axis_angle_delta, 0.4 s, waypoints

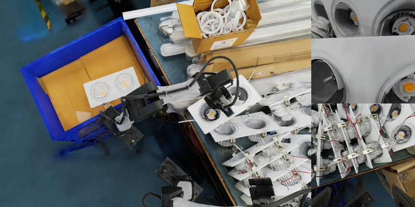R 172 -365 326, 39 -31 -87, -62 -79 0, 91. L 400 -106 115, 19 -68 -71, -90 17 -40, 47. Camera 53 4 1056, 15 13 -98, 67 -75 0

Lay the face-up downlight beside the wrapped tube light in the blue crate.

right position: 0.0 0.0 0.0; gripper: 9.2
left position: -4.1 2.0 7.0; rotation: -0.78 -0.61 -0.11 6.8; gripper: 0.2
